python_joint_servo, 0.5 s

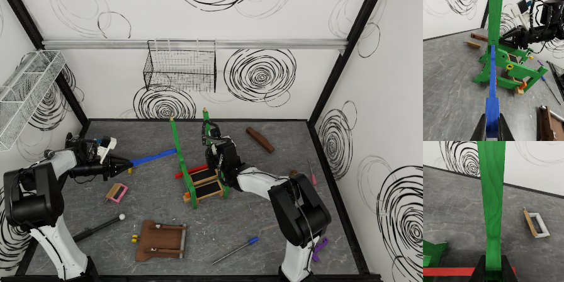R joints 29 105 61 13 7 4, 458 -70 134, 81 31 -50, 36 -93 0, 14. L joints 14 112 73 -47 76 64, 384 241 150, 27 -94 -23, -87 -34 37, 14. Camera -125 -53 897, 64 -1 -77, -1 -100 1
right.servo_j([0.503, 1.833, 1.067, 0.230, 0.124, 0.071])
right.gripper.move(0.014)
left.servo_j([0.249, 1.963, 1.270, -0.824, 1.325, 1.118])
left.gripper.move(0.014)

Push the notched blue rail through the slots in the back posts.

right.servo_j([0.497, 1.830, 1.064, 0.231, 0.111, 0.066])
right.gripper.move(0.008)
left.servo_j([0.195, 1.900, 1.219, -0.610, 1.296, 0.933])
left.gripper.move(0.000)
